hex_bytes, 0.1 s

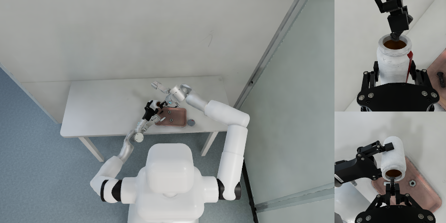R -14 1090 696, -36 88 30, 64 0 76, 7. L -63 1150 735, 42 -4 90, 67 69 -28, 52. Camera 1257, 2 86 51, 100 -2 0

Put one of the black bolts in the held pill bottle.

8217FE819800800800FFF800800800800800800D35
